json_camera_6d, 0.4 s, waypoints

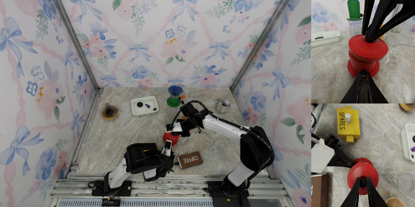R 111 179 851, -55 51 66, -20 -85 49, 17. L 81 259 884, 30 -58 76, 95 24 -18, 13. Camera 879, 1 -63 -78
{"right": {"position": [0.111, 0.179, 0.851], "rotation": [-0.813, -0.140, -0.565, -0.197, -0.847, 0.493], "gripper": 0.017}, "left": {"position": [0.081, 0.259, 0.884], "rotation": [0.078, -0.777, -0.625, 0.952, 0.244, -0.185], "gripper": 0.013}}

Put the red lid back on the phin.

{"right": {"position": [0.108, 0.177, 0.850], "rotation": [-0.802, -0.151, -0.578, -0.198, -0.846, 0.495], "gripper": 0.000}, "left": {"position": [0.081, 0.259, 0.884], "rotation": [0.080, -0.776, -0.625, 0.952, 0.246, -0.184], "gripper": 0.000}}
